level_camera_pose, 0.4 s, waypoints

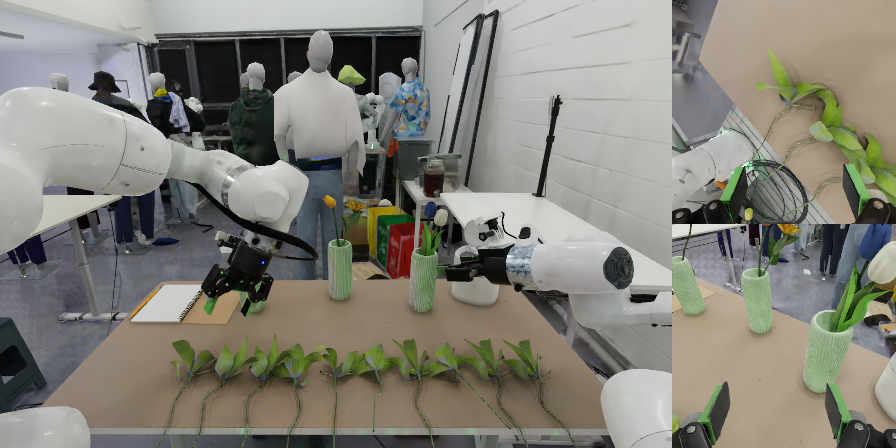R 264 389 796, -56 35 75, 81 1 59, 83. L -243 444 690, -45 87 -19, 65 47 59, 83. Camera 606, 0 33 94, 100 1 0
R566597449444535575581501559083 L439611422455587481565547559083

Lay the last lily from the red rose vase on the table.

R566597449444534575581501559083 L416602422455587481566547559083
